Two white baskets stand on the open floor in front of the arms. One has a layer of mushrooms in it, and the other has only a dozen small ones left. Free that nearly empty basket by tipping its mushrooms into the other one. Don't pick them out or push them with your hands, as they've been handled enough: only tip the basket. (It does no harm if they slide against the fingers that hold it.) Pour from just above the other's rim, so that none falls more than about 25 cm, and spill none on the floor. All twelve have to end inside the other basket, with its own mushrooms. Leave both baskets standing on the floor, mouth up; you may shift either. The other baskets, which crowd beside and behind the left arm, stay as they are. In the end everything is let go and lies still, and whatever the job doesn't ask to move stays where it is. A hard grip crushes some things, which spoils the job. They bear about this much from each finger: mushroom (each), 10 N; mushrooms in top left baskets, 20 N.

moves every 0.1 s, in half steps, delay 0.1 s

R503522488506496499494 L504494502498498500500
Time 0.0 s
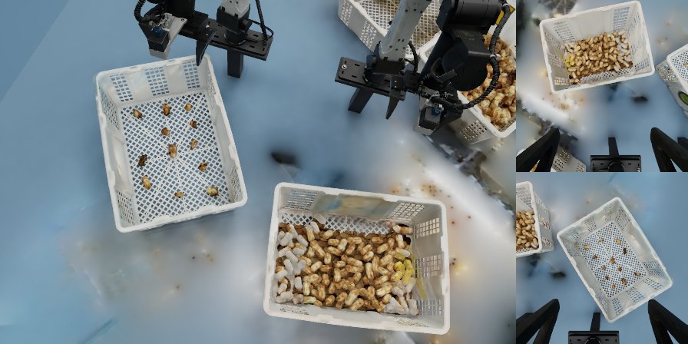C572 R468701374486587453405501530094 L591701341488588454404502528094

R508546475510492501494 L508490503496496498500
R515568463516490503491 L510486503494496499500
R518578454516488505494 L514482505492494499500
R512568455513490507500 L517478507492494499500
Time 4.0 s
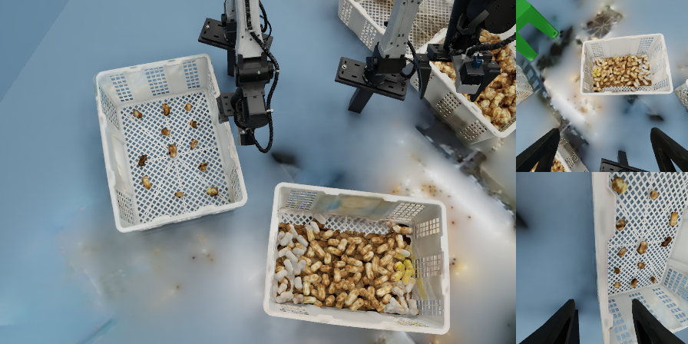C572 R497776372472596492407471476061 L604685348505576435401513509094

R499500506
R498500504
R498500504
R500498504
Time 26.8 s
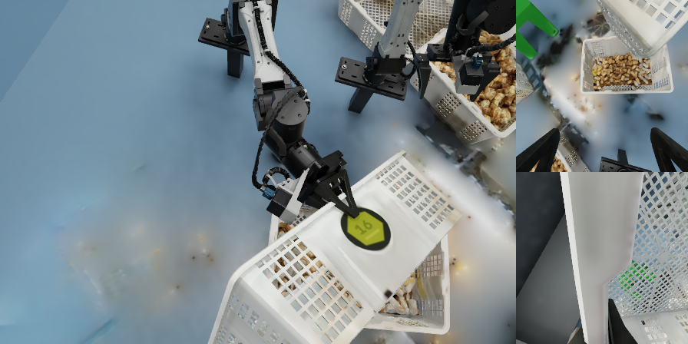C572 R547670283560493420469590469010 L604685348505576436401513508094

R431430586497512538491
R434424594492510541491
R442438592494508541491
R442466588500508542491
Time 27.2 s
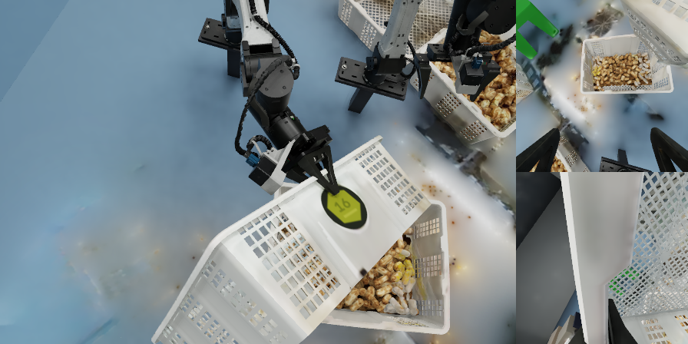C572 R537660294556501417453582469010 L604685348505576436401513508094

R439490586506508546491
R446508573510508541491
R444530571514508543491
R444544571514506545491
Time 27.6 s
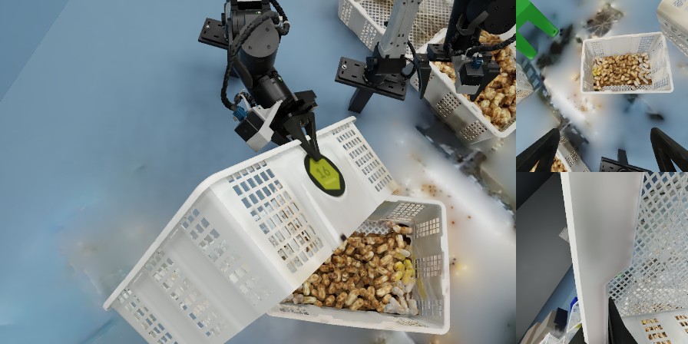C572 R529656304552511415438573471010 L604685348505576436401513508094

R452548565514506543491
R449562561518504543491
R449572559520504542491
R453576556520502540491
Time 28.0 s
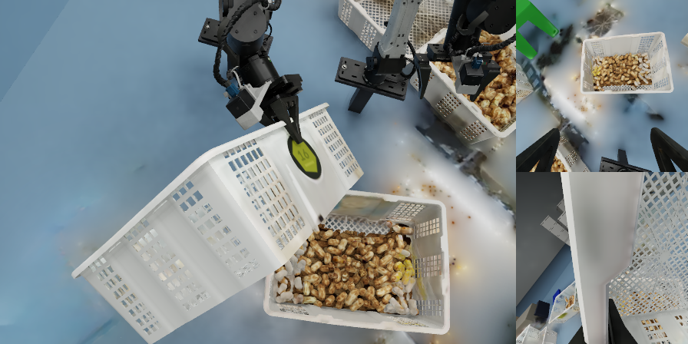C572 R523661312547524415426563476010 L604685348505576436401513508094

R453588556522502540490
R455592556524502540491
R457596558524500540490
R457598556524500540491
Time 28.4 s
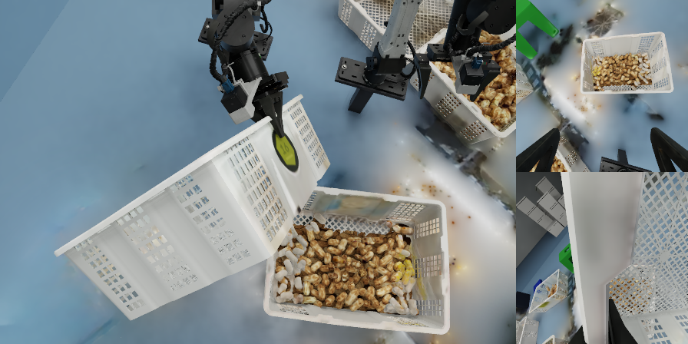C572 R517673318542539418417553483010 L604685348505576436401513508094

R457600556524498540490
R457602554526498540491
R466578543521498530491
R468580543521498530491
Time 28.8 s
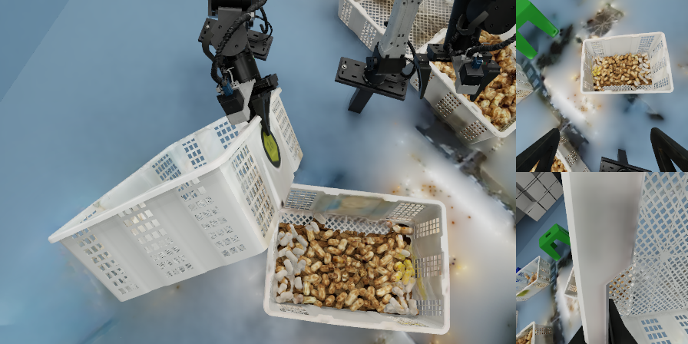C572 R513685324536551422410542487010 L604685348505576436401513508094

R466586547523498530491
R463598554525498534491
R466580545523500528490
R464586545525500528491
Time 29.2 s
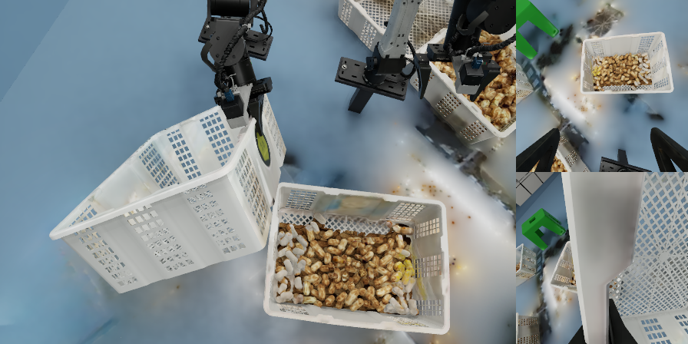C572 R510695328531559426407533488010 L604685348505576436401513508094

R462592548527498530491
R459604554529498532491
R464586545525500528491
R462588548527500528491
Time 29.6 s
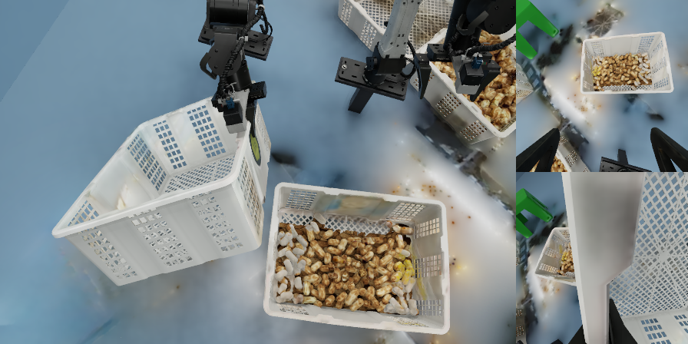C572 R507705331526568431404525489010 L604685348505576436401513508094

R460590550527500530491
R457602554529498534491
R460584548527500528491
R458586544527500528491
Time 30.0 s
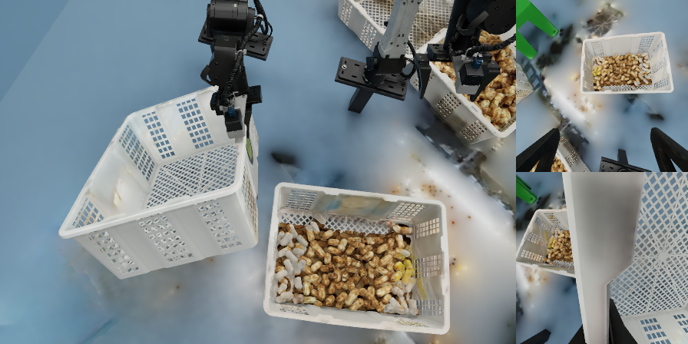C572 R504716335520575437402517489010 L604685348505576436401513508094

R456590546527500530491
R454606550531500533491
R460590550531502529491
R458590550531502529491
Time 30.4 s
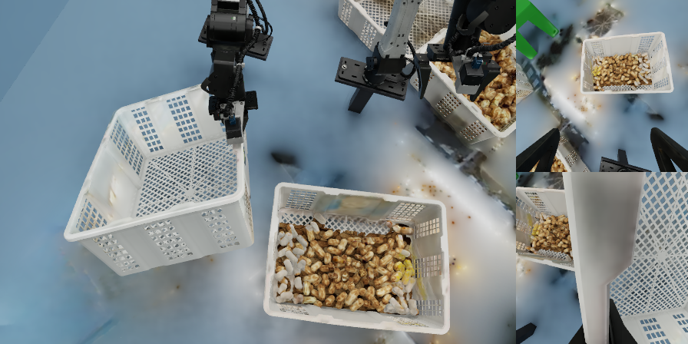C572 R502726338514581443401510488010 L604685348505576436401513508094

R456594550531502531491
R453614556537500535491
R459598556535502529491
R457602558537502531491
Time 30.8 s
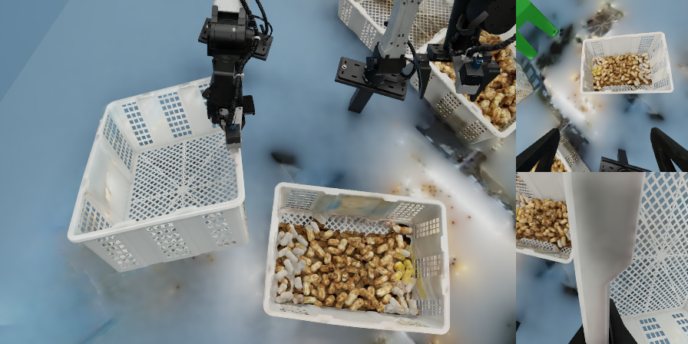C572 R499735341508585447401501488010 L604685348505576436401513508094

R455610556539502531491
R453624560543502534491
R459610558541502530491
R458618564545504532491
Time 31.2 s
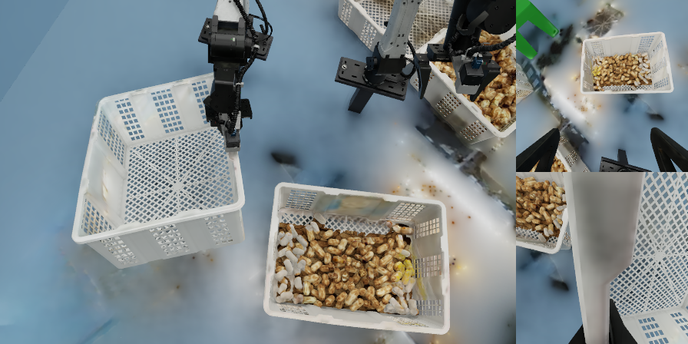C572 R496744343501588452401494487010 L604685348505576436401513508094

R460624570547502532491
R458634574549502536491
R464616571547502532491
R467618579547502532491
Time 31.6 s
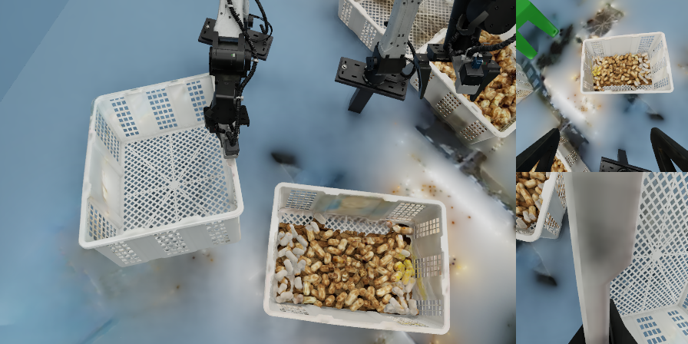C572 R493756345494591459402487485010 L604685348505576436401513508094

R467618583547502532490
R470626587549502532490
R466612585549504530490
R466600587547506530490
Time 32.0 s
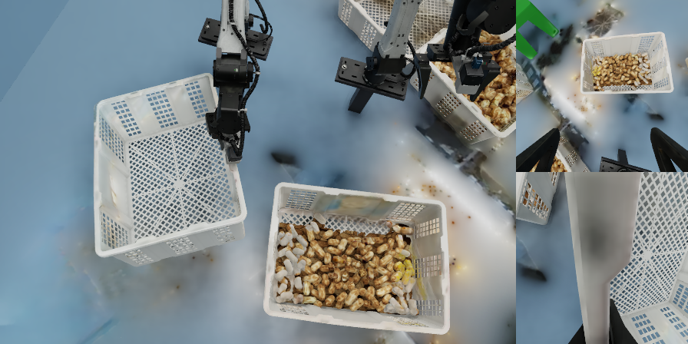C572 R493767348490593464403483482010 L604685348505576436401513508094

R470590587543506528490
R472586589543506528490
R472584591543506526490
R470580593545508526490
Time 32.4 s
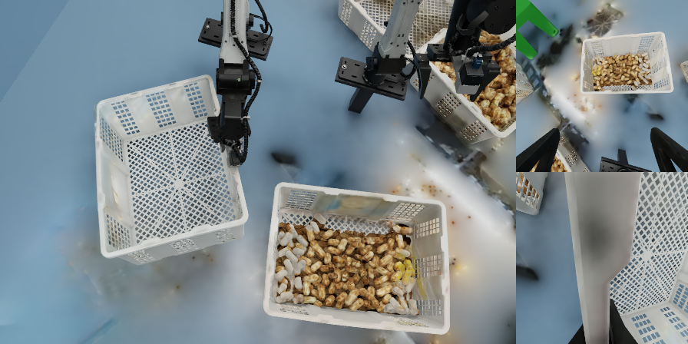C572 R493773349487593466404480481010 L604685348505576436401513508094

R468574595545508526490
R466570595545510526490
R467568597545510526490
R467568599544510524490
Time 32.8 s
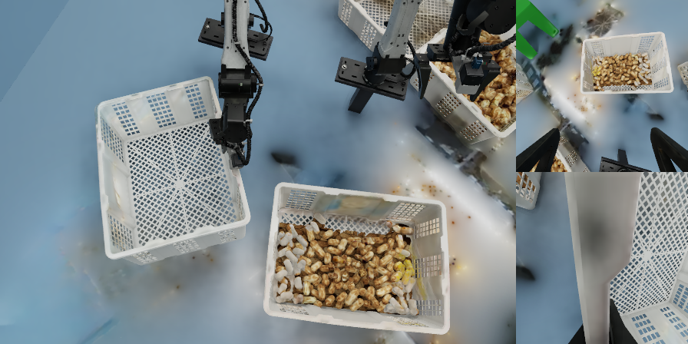C572 R494776349486593466404478480010 L604685348505576436401513508094

R467570601546510524490
R469566601546510524490
R469564601546510522490
R469558601546510520490
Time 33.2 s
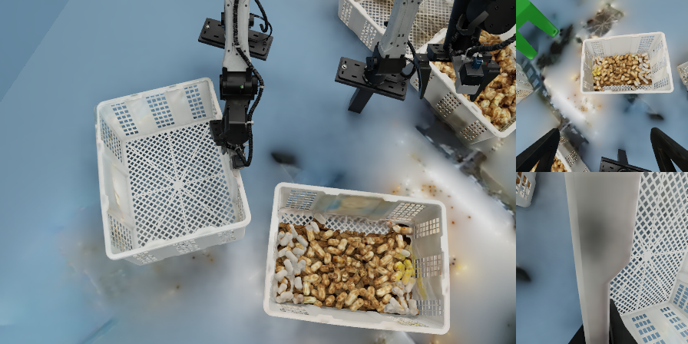C572 R494778349484593467405477480010 L604685348505576436401513508094

R467556601546512520490
R467556601546512520490
R467556601546512520490
R469550599544510518490
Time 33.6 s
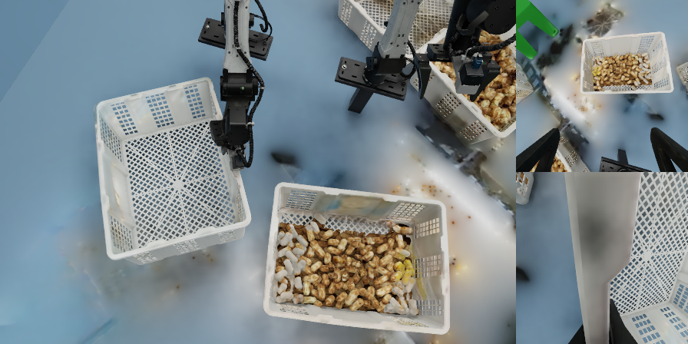C572 R493780350482593469405475480010 L604685348505576436401513508094

R474538589540510517490
R479520574531508513490
R483508560527506510490
R486504547523502508490
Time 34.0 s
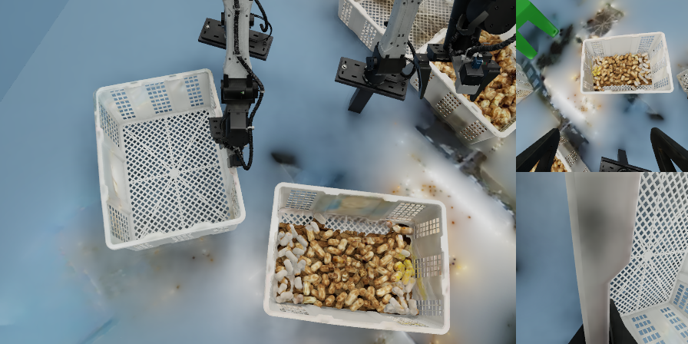C572 R491784356477595478405473481010 L604685348505576436401513508094

R490502541519500506490
R493500533516498505490
R496500526512498503490
R498500520510498501490
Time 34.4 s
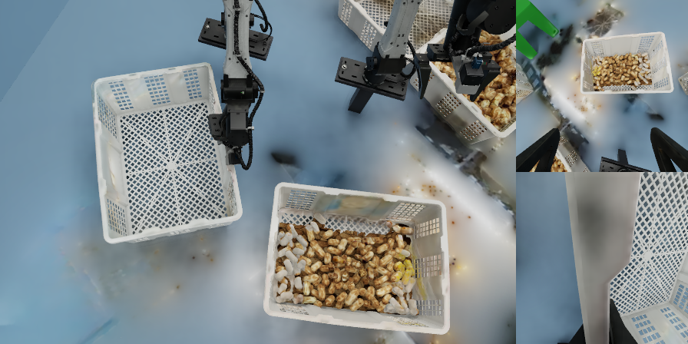C572 R490785360475595484406472481010 L604685348505576436401513508094

R499498514506498501490
R501498508
hold
R502496498
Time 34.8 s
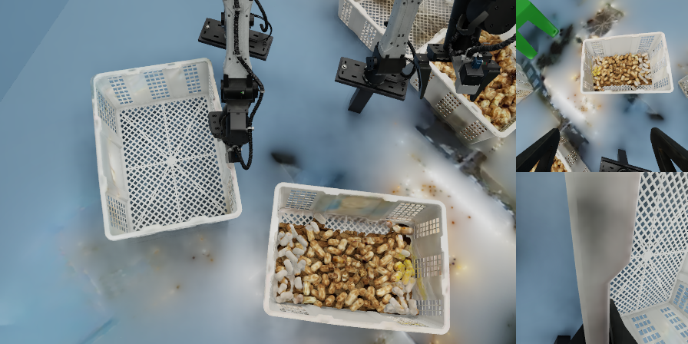C572 R490785362474596487406472480010 L604685348505576436401513508094

R502496498
R502496498
R502518498
R500540498
R500552500
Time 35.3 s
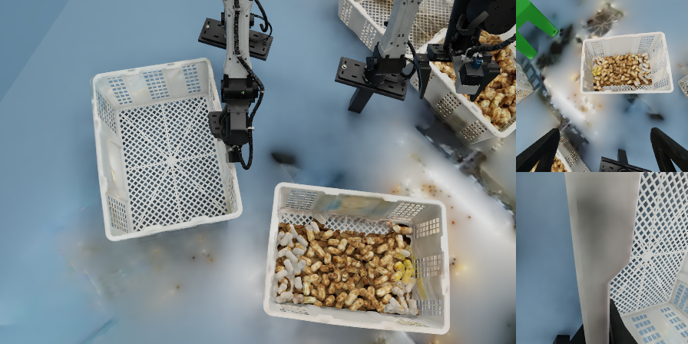C572 R490786362474596486406472479010 L604685348505576436401513508094

R500562498
R500552498
R501540494
R501526490
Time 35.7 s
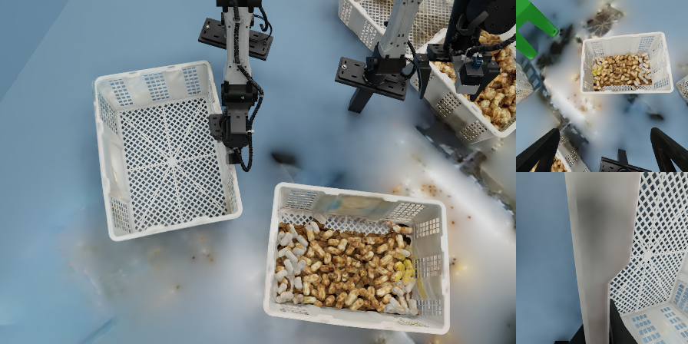C572 R489792363474596487407471479010 L604685348505576436401513508094

R501522494
R502520498500502498540
R502520500502502498540
R506522503501502494539
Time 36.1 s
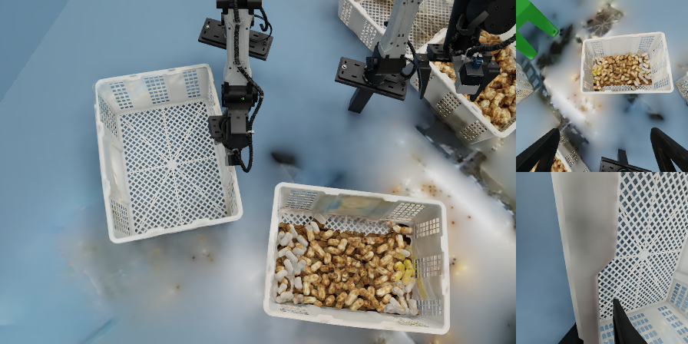C572 R487791361468593485408465480048 L604685348505576436401513508094

R521528506505500484512
R525530510506500481506
R525528514508500481500
R525522512506500481500
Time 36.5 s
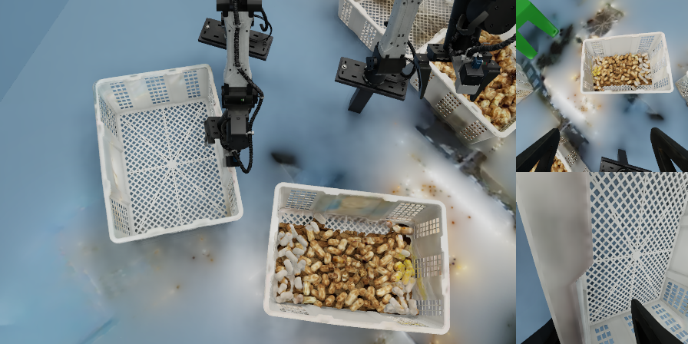C572 R487793361467593485409465480059 L604685348505576436401513508094

R523512508503500484500
R523490508503500486500
R523468512501500490500
R528430516501502494500
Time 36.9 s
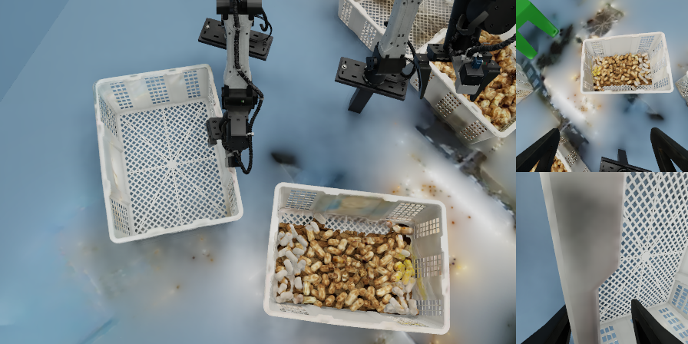C572 R489794361472595486407470479059 L604685348505576436401513508094

R536392519
R542366518
R540360522
R533376533506504497500
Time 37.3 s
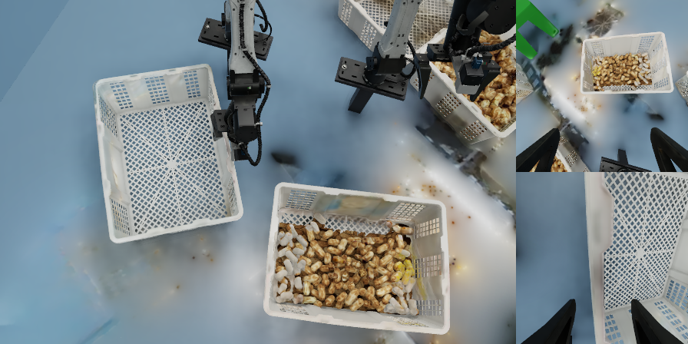C572 R494777361474595481407470479059 L604685348505576436401513508094

R528392544510504499500
R518428543510504499500
R509458537510504501500
R503476530508504501500
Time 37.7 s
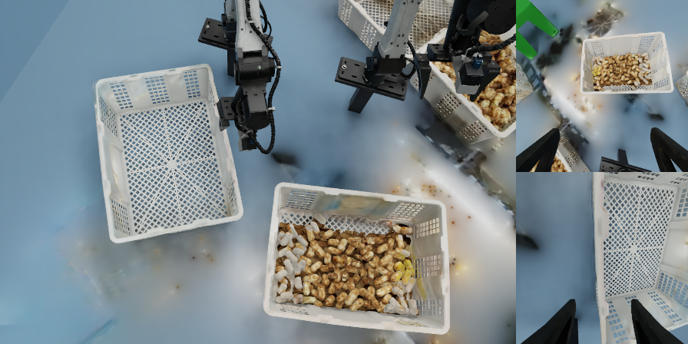C572 R498766363474595484407471479059 L604685348505576436401513508094

R504480520
R505478512
R505478508
R502480504
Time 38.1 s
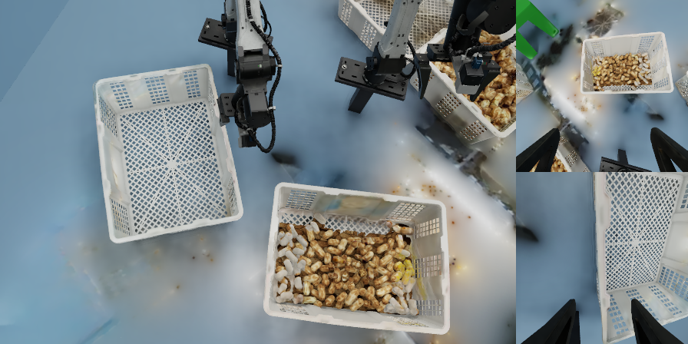C572 R498765366474596487406472479059 L604685348505576436401513508094

R500484500
R500490500
hold
hold
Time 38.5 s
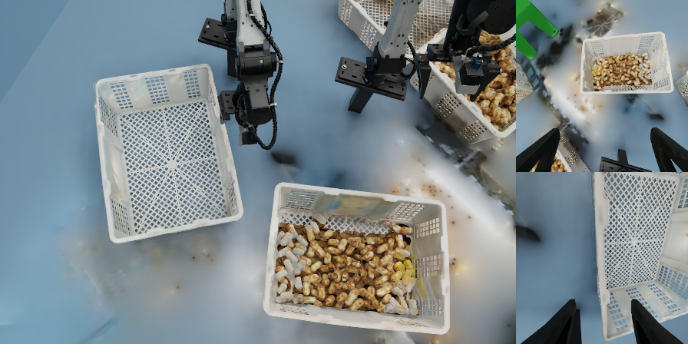C572 R498763366474596487406472480059 L604685348505576436401513508094

hold
hold
hold
hold
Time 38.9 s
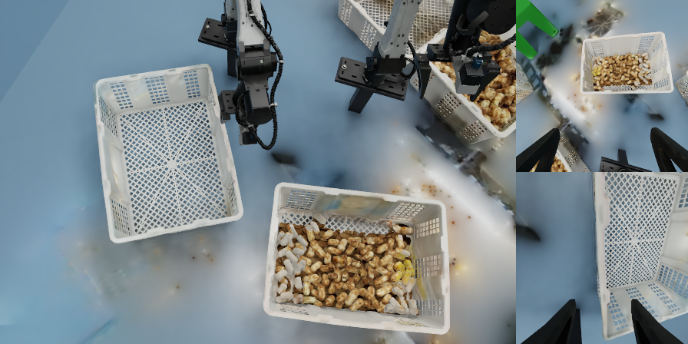C572 R498763366474596487406472480059 L604685348505576436401513508094

hold
hold
hold
hold
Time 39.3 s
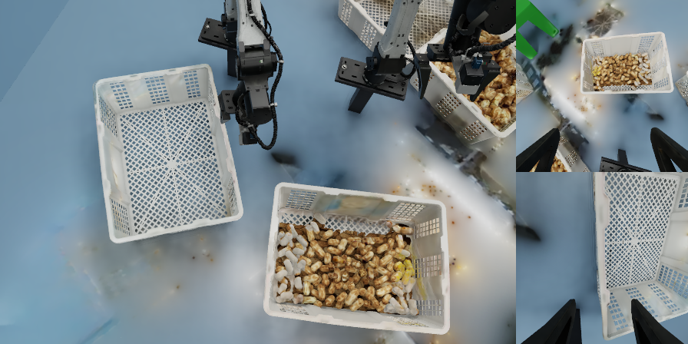C572 R498763366474596487406472480059 L604685348505576436401513508094

hold
hold
hold
hold
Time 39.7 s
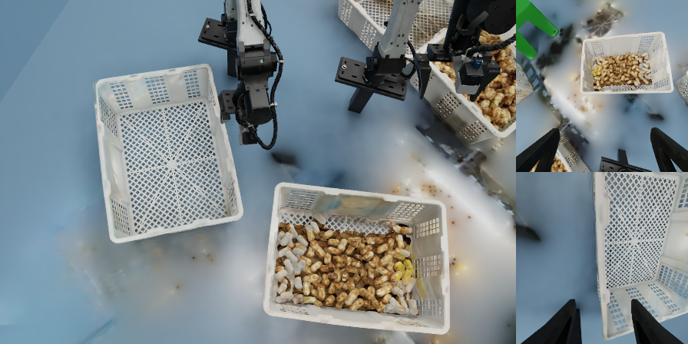C572 R498763366474596487406472480059 L604685348505576436401513508094

done
